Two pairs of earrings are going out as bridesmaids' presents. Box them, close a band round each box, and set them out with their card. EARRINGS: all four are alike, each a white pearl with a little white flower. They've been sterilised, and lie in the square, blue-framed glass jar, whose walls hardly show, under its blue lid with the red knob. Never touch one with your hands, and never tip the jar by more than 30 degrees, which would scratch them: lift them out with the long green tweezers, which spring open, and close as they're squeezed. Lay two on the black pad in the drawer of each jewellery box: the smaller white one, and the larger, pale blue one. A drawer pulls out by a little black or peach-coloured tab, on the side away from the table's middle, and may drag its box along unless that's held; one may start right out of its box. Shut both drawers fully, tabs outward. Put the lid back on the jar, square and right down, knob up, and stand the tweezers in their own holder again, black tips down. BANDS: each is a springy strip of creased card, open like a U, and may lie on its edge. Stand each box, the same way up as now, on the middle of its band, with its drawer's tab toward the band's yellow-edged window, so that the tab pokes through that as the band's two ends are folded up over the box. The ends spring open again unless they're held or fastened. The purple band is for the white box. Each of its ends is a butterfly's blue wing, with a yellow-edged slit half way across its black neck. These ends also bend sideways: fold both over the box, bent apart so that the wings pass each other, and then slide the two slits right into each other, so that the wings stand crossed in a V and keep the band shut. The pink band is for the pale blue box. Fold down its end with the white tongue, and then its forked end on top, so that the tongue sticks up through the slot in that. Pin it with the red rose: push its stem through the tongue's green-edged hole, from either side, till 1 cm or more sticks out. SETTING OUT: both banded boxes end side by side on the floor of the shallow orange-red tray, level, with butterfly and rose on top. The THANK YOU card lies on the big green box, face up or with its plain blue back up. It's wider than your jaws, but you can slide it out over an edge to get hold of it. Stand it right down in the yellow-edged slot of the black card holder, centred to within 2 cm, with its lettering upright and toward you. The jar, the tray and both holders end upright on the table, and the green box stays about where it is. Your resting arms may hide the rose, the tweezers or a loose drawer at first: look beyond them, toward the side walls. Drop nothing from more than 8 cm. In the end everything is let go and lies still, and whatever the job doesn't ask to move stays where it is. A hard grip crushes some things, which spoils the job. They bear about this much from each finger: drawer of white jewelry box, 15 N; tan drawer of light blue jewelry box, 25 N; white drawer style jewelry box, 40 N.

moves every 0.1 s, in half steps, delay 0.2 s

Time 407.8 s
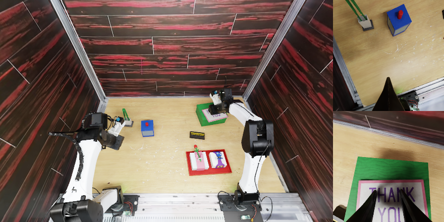C550 R577697419486583553597500526050 L438676346515591538593500464000

R488530524462498488500
R490530514460498487500
R488530505471498490500
R490534497483498494500
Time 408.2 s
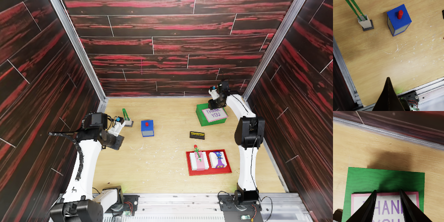C550 R577698427490589544597499525050 L438676346515591538593500464000

R492524483489498495500
R490504489497498497500
R493504488498498501500
R493504488497498503500
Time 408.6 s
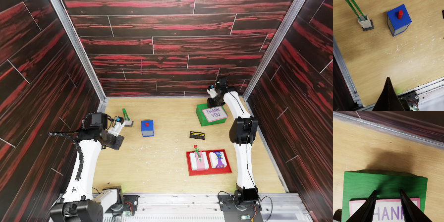C550 R577700428491591539597499526050 L438676346515591538593500464000

R494500492
R492496498499498502500
R490496497
R489496501
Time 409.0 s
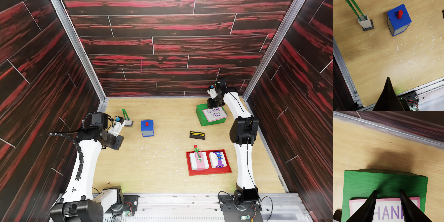C550 R577700427490592539597499526050 L438676346515591538593500464000

R489496501
R489496501
R491496502
R491496502
R489496501
R489496501
R489496501
R492496500
R489496501
R489496501
R489496501
R492502500
R492510498
R493514494
R492518492
R493520486
